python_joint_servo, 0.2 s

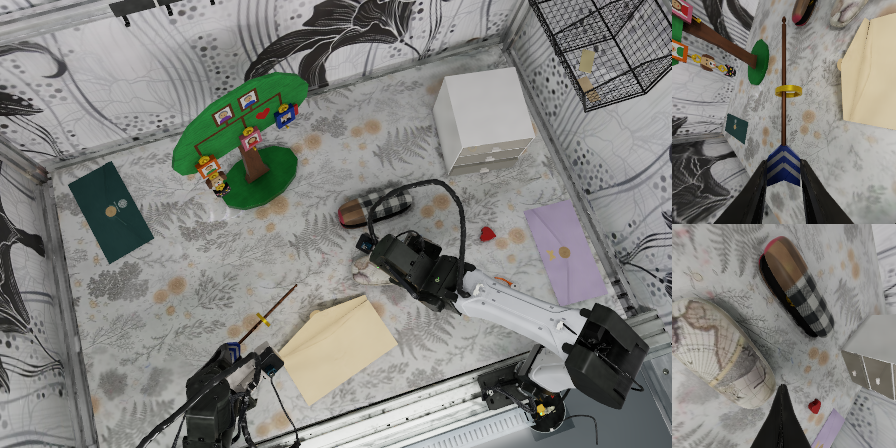R joints 39 91 58 -36 25 -15, 307 -145 88, 52 -13 -85, 62 -62 48, 0. L joints -24 38 43 -51 -4 50, 205 232 191, 67 -19 -71, -72 -38 -58, 31. Camera 116 69 1112, 27 -9 -96, -31 -95 0
right.servo_j([0.685, 1.582, 1.007, -0.634, 0.439, -0.256])
right.gripper.move(0.000)
left.servo_j([-0.415, 0.666, 0.754, -0.891, -0.065, 0.866])
left.gripper.move(0.031)

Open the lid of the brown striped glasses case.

right.servo_j([0.658, 1.515, 0.953, -0.528, 0.452, -0.572])
left.gripper.move(0.000)
